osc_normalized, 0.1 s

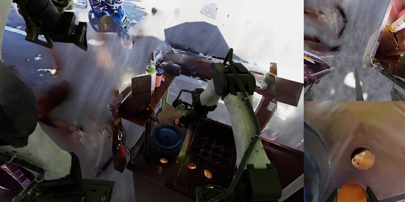R 471 -125 -213, 30 34 -89, 79 -61 3, 31. L 282 268 304, 48 -2 -88, -4 -100 1, 92. Camera -177 16 548, 73 3 -69, 6 -100 3

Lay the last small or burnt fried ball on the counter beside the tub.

[-0.004, 0.000, -0.023, 0.000, 0.005, 0.001, 0.35, 0.000, 0.000, 0.000, 0.000, 0.000, 0.000, -1.00]
